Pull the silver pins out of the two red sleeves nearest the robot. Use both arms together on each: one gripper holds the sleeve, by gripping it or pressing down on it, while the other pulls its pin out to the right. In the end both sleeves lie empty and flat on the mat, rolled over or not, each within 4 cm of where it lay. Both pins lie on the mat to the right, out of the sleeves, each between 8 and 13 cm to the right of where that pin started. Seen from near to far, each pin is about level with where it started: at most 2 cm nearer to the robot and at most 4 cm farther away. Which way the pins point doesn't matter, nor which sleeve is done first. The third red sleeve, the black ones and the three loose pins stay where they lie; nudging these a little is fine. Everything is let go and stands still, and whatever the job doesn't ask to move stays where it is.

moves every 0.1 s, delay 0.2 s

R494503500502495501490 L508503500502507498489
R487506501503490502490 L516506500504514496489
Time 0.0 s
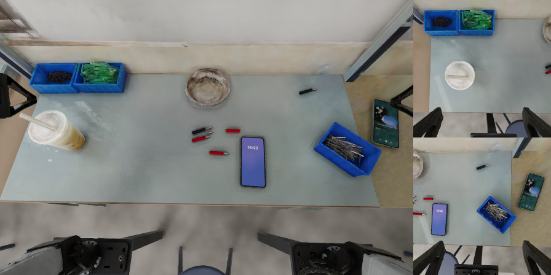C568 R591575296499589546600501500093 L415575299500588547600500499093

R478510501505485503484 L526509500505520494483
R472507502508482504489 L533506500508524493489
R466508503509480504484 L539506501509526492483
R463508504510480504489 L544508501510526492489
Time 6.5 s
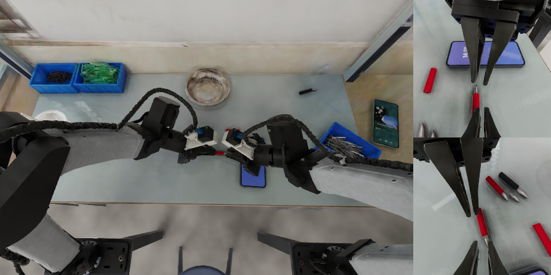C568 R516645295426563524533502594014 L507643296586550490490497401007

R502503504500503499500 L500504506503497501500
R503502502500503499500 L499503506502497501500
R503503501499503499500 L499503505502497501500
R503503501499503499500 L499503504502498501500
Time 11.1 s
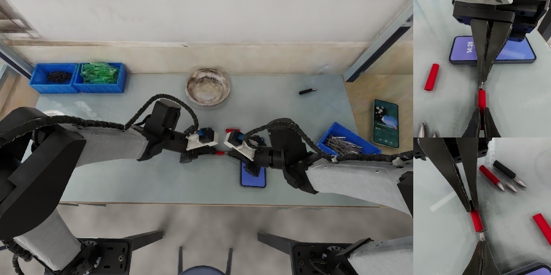C568 R519649296428564528538502593002 L508647298586550493492500400007

R509490494
R508490494
R508491494
R508494493
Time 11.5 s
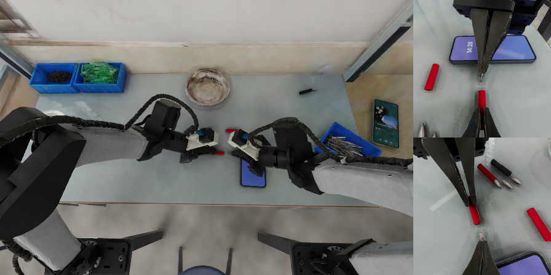C568 R521647296428564528537502593002 L508647298586550493492500400007

R506495494
R503495494
R502495495
R501495496
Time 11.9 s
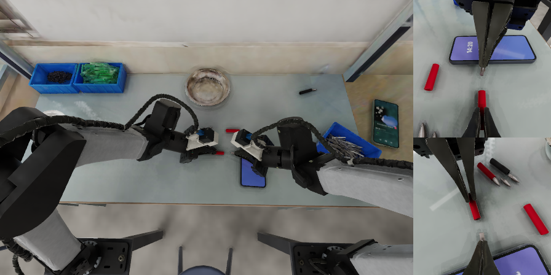C568 R523647296428564527537502593002 L508647298586550493492500400007

R501494496
R501495497
R501497498
hold
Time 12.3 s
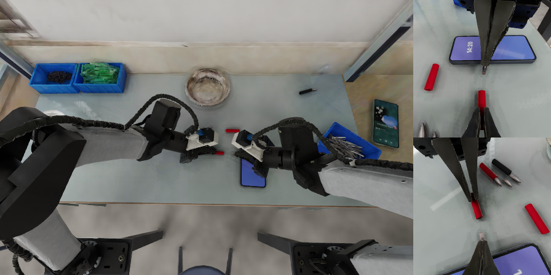C568 R523646295427563527536502593002 L508647298586550493492500400007

hold
hold
hold
hold
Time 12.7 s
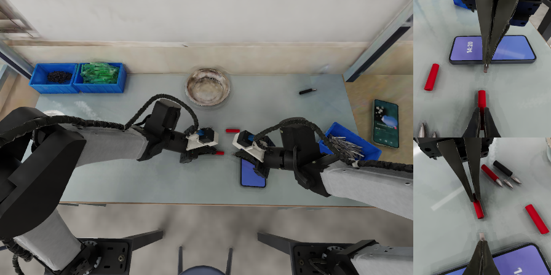C568 R523646294427563526535502594000 L508647298586550493492500400007

hold
hold
hold
R499500501500501499517 L501499501
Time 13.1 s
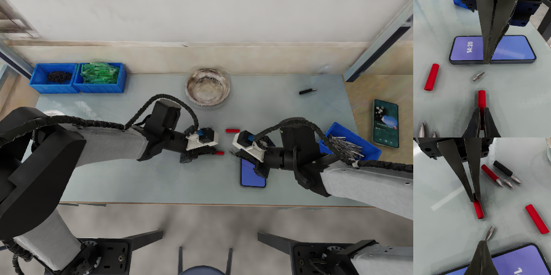C568 R523646294427563526535502594000 L508647298586550493492500400007

R499499502499502498517 L503498503
R498498503498504497511 L504494503
R498496505498506496500 L505491504
R497495507499507496500 L504488505
R495494509499507496500 L504484505
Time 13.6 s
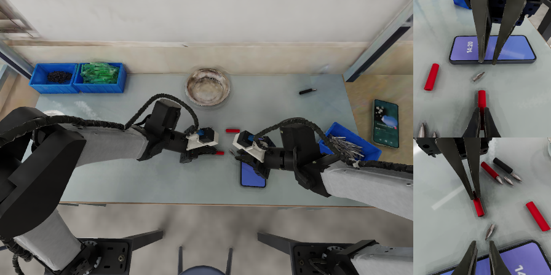C568 R524646294429565526537503593017 L508647298586550492492499400007

R494494510499508496500 L504482505
R494494511499509495500 L504481505
R494494511499509495500 L504480505
R495494511498510495500 L504480505503499499500
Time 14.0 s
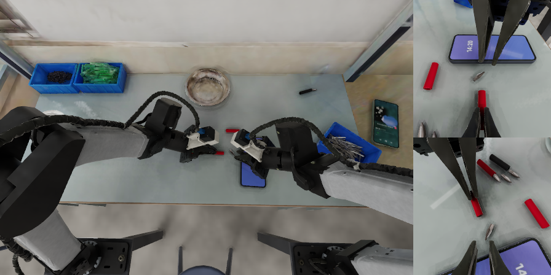C568 R523646294433569528542504591017 L508647298585552492492497400007

R496495511498511494500 L498477510503495498500
R496495510498511494500 L493475515503491498500
R496495511497514492500 L485475520504487497500
R496495511496517490500 L479476526505483497500
